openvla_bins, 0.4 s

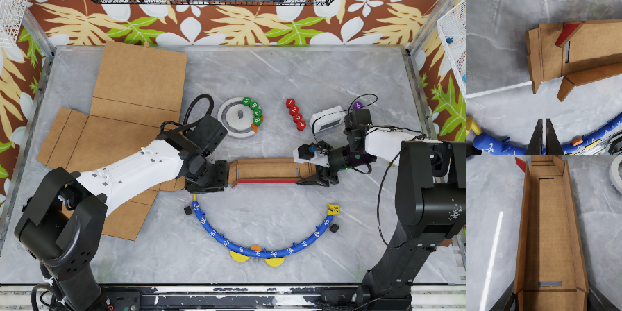R 179 41 905, -75 28 60, -1 -91 41, 60. L -32 81 849, 35 41 84, 94 -12 -33, 0. Camera 854, 0 -41 -91

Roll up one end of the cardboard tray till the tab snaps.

128 128 128 128 128 128 153 162 130 134 128 99 142 0
